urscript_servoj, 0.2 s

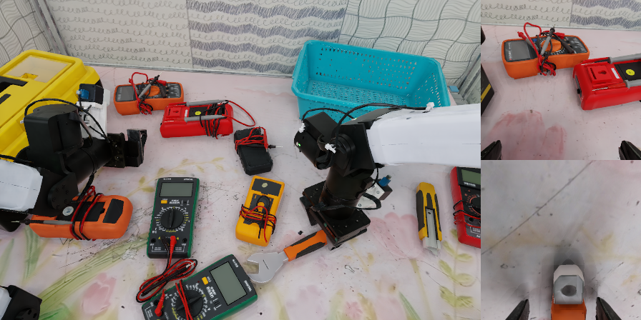R joints 35 98 58 -49 0 94, 235 -141 21, -1 1 -100, -86 -51 1, 54. L joints -5 84 22 40 1 -3, 383 273 92, 91 -10 -41, -8 -99 8, 93. Camera -71 -1 560, 66 4 -75, 8 -100 1
servoj([0.6180, 1.7177, 1.0129, -0.8548, -0.0008, 1.6379]) # right
rq_move(106) # right
servoj([-0.0837, 1.4732, 0.3853, 0.6971, 0.0235, -0.0475]) # left
rq_move(0) # left

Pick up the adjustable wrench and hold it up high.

servoj([0.6138, 1.7150, 0.9872, -0.8309, 0.0065, 1.6246]) # right
